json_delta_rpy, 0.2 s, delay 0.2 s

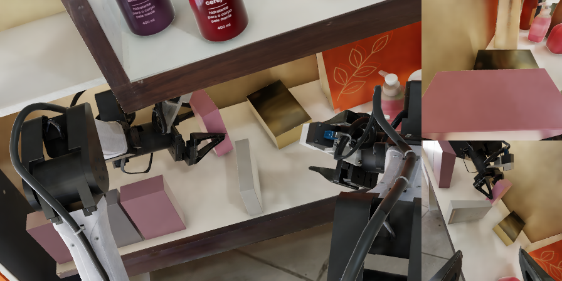R 280 -132 150, 60 73 -33, 77 -41 49, 63. L 476 64 62, 36 -87 -34, -93 -38 0, 91. Camera -298 -117 850, 67 16 -73, -6 -96 -27

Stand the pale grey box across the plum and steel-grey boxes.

{"right": {"grip": 0.69}, "left": {"position": {"x": 0.7, "y": 0.1, "z": 2.2}, "grip": 0.95}}
